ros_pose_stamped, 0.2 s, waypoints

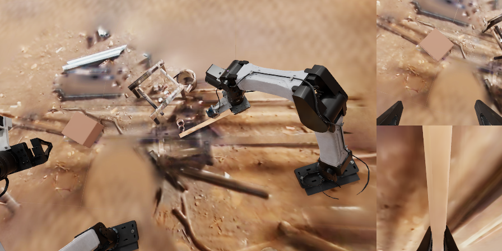R 319 -193 34, -2 -11 -99, 99 11 -3, 15. L 281 439 310, 49 -2 -87, -3 -100 0, 94. Camera 3 -18 855, 35 3 -94, -28 -95 -14
right_pose: {position: {x: 0.3195, y: -0.1930, z: 0.0338}, orientation: {x: 0.665, y: 0.745, z: -0.049, w: 0.031}}
right_gripper: {position: 0.0151}
left_pose: {position: {x: 0.2812, y: 0.4393, z: 0.3095}, orientation: {x: 0.967, y: -0.012, z: 0.255, w: 0.005}}
left_gripper: {position: 0.0943}

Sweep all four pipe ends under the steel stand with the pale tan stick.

right_pose: {position: {x: 0.3581, y: -0.2025, z: 0.0290}, orientation: {x: 0.634, y: 0.768, z: -0.079, w: 0.042}}
right_gripper: {position: 0.0004}
left_pose: {position: {x: 0.2812, y: 0.4392, z: 0.3095}, orientation: {x: 0.967, y: -0.012, z: 0.255, w: 0.005}}
left_gripper: {position: 0.0945}
